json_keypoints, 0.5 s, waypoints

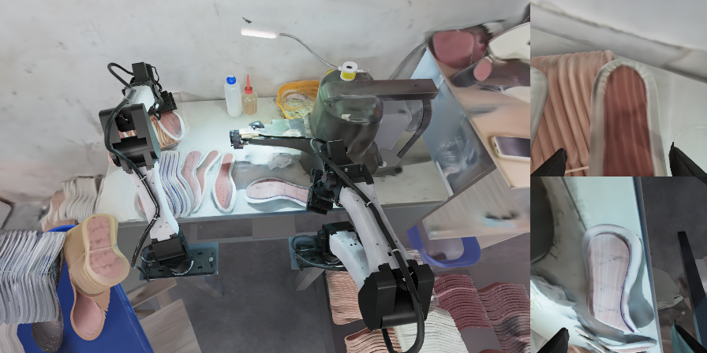R 156 -178 100, 29 20 -94, -94 25 -23, 75. L 561 327 78, 55 12 -83, 29 -96 5, 74. Camera -187 -16 838, 49 -3 -87, -7 -100 0
{"right": {"points": [121.9, -201.8, 212.5, 201.1, -189.4, 111.3, 111.5, -165.7, 89.0]}, "left": {"points": [495.3, 312.2, 177.8, 574.6, 281.8, 80.8, 547.2, 371.8, 75.9]}}

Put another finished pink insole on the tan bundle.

{"right": {"points": [122.0, -201.9, 212.2, 201.7, -189.8, 111.2, 111.2, -165.8, 88.5]}, "left": {"points": [450.3, 301.7, 262.9, 531.7, 271.2, 167.7, 504.8, 361.5, 162.5]}}
